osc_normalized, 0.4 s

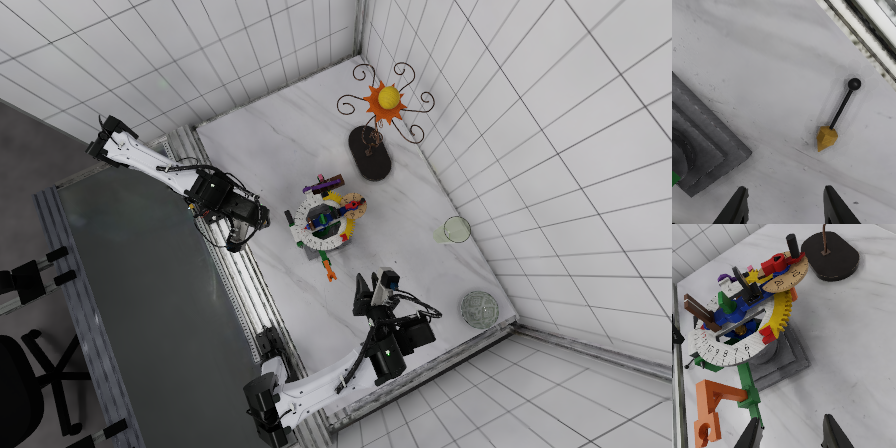R 361 -194 234, 19 81 -56, 85 -42 -32, 38. L 154 103 114, 12 -18 -98, -68 71 -21, 46. Camera 297 -149 976, 8 16 -98, 89 -45 0

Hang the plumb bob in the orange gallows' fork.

[0.000, 0.000, 0.000, 0.000, 0.000, 0.000, 0.24, 0.006, 0.086, -0.132, 0.221, 0.018, -0.292, 0.06]
